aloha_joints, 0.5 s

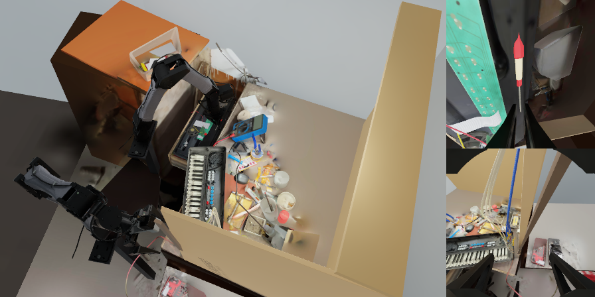R joints -21 51 65 -48 -17 -12, 275 -275 407, 85 0 -53, 0 -100 0, 92. L joints 34 122 67 -31 8 -41, 314 420 32, 14 -7 -99, 96 -26 15, 13. Camera 504 -511 1355, -9 51 -86, 99 17 0
[0.595, 2.121, 1.172, -0.533, 0.144, -0.721, 0.14, -0.360, 0.885, 1.141, -0.840, -0.290, -0.206, 1.00]

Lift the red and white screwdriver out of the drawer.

[0.596, 2.091, 1.151, -0.518, 0.149, -0.726, 0.15, -0.360, 0.885, 1.141, -0.840, -0.290, -0.206, 1.00]
